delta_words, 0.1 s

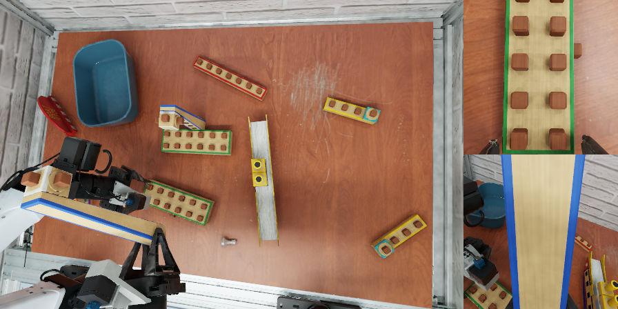R -213 423 -100, -17 35 92, 95 -18 24, 31. L -347 640 -36, 47 87 -13, -28 1 -96, 62. Camera 696, -16 98 10, 99 17 0

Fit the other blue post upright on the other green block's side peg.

R right 0 tipaway 0 close 31 L right 2 near 4 tipnear 1 open 32
